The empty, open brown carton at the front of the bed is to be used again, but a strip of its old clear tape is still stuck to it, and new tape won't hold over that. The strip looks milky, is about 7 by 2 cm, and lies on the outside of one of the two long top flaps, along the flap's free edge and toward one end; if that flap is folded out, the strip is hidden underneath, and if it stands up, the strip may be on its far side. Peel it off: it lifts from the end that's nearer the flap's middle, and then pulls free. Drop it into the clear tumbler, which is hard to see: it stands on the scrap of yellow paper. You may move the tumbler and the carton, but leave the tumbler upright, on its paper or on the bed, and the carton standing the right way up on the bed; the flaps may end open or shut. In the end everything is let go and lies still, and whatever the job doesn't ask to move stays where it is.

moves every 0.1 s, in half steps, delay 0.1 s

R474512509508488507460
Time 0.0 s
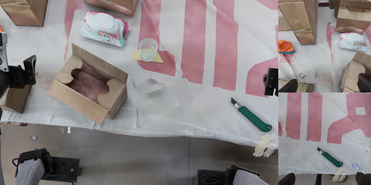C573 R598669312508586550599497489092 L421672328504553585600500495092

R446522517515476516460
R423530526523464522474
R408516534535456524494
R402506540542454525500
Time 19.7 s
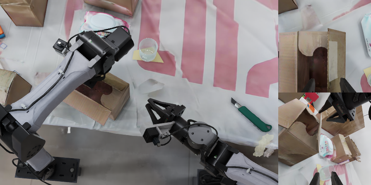C573 R510697299427514567531420552019 L464698326464590524546495588040

R501502496 L509522505
R503502497 L509526505
R501502496 L510532503497502503500
R501502496 L506536502
R503502497 L506540502
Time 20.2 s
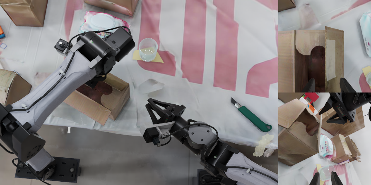C573 R510697299427514567531420552019 L465698326465590525547494588040

R501502496 L503542503
R501502496 L503542503
R503502497 L503540503
R501502496 L503540503
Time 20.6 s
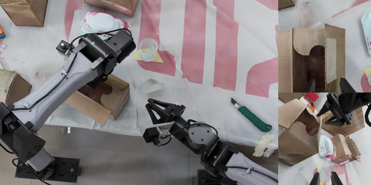C573 R510697299427514567531420552019 L465701326464590525547494588040

R501502496 L503538503
R501502496 L503540503
R501502496 L502538501
R501502496 L502538501
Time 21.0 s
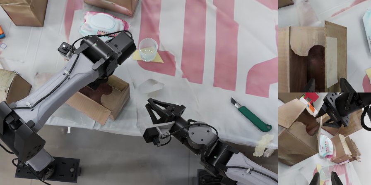C573 R510697299427515566531420552019 L466704326464590525547495588040

R503502497 L502534501
L500534500
L500534500
L500534500
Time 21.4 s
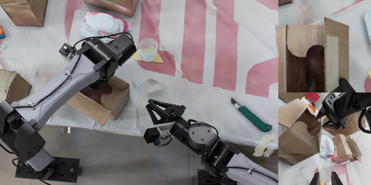C573 R511697298426516566530420553019 L466706327464590525547495588040

L500532500
L498532499
L497534497
L497532497
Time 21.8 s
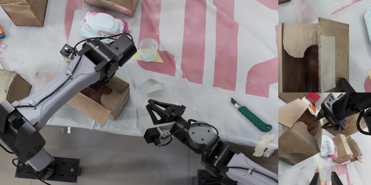C573 R511697298426516565530421553019 L466708327464590525547494588040

L497528497
L495524496
L495524493
L495524493
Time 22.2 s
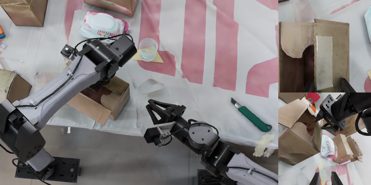C573 R511697298426516565530421553019 L466709327465590526547494588040

L495524493
L495524493
L494524495
L494518495
L500500500500500500500
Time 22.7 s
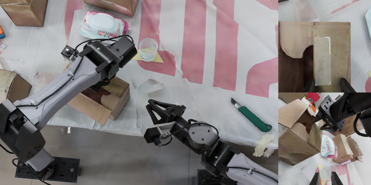C573 R511697298426516565530421553019 L466710327464590526547494588040

hold
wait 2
L498500499499500502495
L498500496496498502495
L495500493495498503495
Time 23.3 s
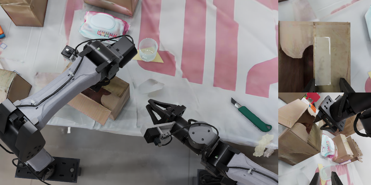C573 R511697298426516565530421553019 L466710327464590526547493588037

L494500492493498502495
L492500491492496503495
L493502489492496503495
L495502493492496503495
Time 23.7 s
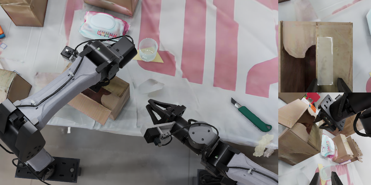C573 R511697298426516565530421553019 L466709327464590525547495588030

L497502495493498502495
L497502497495498503495
L498502499496498502495
L498502499496498502495
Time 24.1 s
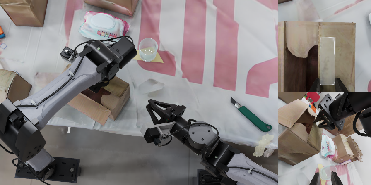C573 R511697298426516565530421553019 L465709326463590524546496589024

hold
hold
hold
L500496500491498492500
L499490502487500484500
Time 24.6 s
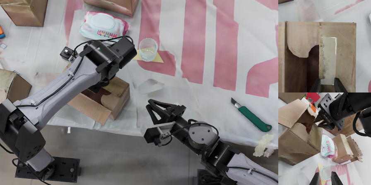C573 R511697298426516565530421553019 L465709326463590523546496589022

L502484501482500474500
L500480500481502470500
L498476499479504469500
L498472496480506467500
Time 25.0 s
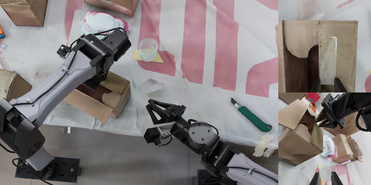C573 R511697298426516565530421553019 L465709327471594516543498590022

L498470496480506467500
L495468496483506467500
L495466496485508466500
L494466498485508466500
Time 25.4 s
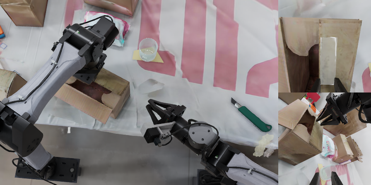C573 R511697298426516565530421553019 L465706327485599506542501591022

L495464496490508475500
L497462495494508482500
L501462493498508490500
L501460496501506493500
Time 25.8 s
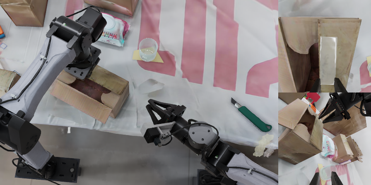C573 R511697298426516565530421553019 L464703327496600500543501590022

L497460497505504494500
L496464499507504495500
L496462499508504494500
L494454500512504492500
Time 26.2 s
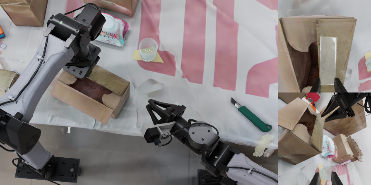C573 R511697298426516565530421553019 L465700327498600501544500590022

L494446500516504490500
L496440499518504489500
L494442498518504489500
L494450498515504492500
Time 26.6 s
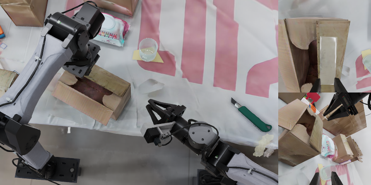C573 R511697298426516565530421553019 L465697327499600503544497590022

L493460496512504492500
L494466498509504492500
L494468498509504492500
L494468498511504493500
L493468499511504493500
L493468499511504493500
L494468498511504493500
L494468498511504493500
L494468498509504492500
L494468498509504492500
L494468498511504493500
L493468499511504493500
L493468499511504493500
L494468498511504493500
L494468498509504492500
L494468498509504492500
L494468498511504493500
L494468498511504493500
L493468499510504495500
L494468498511504493500
L494468498509504492500
L494468498509504492500
L494468498511504493500
L520468514509502484500
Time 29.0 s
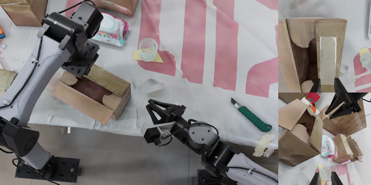C573 R511697298426516565530421553019 L465696327500600505544495590022

L545470531505502473500
L558472539505502467500
L570490547499502465500
L576502552496500465500
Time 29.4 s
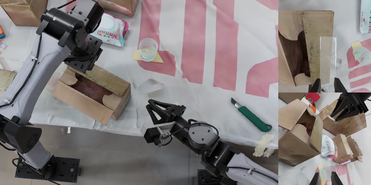C573 R511697298426516565530421553019 L472693330510599505544491589022

L586498563498500459500
L566492552503498466500
L568492550503498463500
L572492554501496462500
